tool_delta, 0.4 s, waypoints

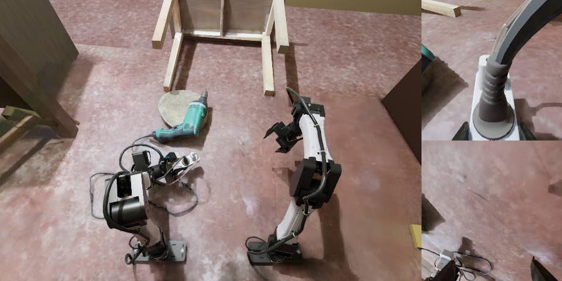R 258 768 489, -37 92 12, 64 35 -68, 68. L -119 857 439, 82 32 48, 47 10 -88, 44. Camera 943, 0 84 55, 100 -1 0

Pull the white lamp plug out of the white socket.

R479478549496488525494 L497536566488496490456
